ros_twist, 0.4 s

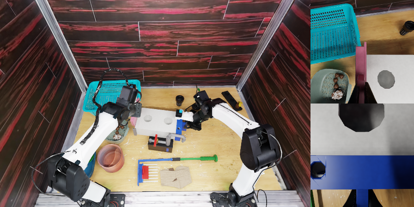R 345 -111 111, 8 48 -87, 99 -17 -1, 12. L 383 163 231, 67 -9 -74, -15 -99 -2, 10. Camera -117 52 882, 63 0 -78, -1 -100 -1

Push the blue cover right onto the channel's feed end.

right_twist: {linear: {x: 0.001, y: 0.007, z: 0.002}, angular: {x: 0.02, y: -0.01, z: 0.02}}
right_gripper: {position: 0.000}
left_twist: {linear: {x: -0.022, y: 0.008, z: -0.004}, angular: {x: 0.00, y: 0.00, z: 0.02}}
left_gripper: {position: 0.000}
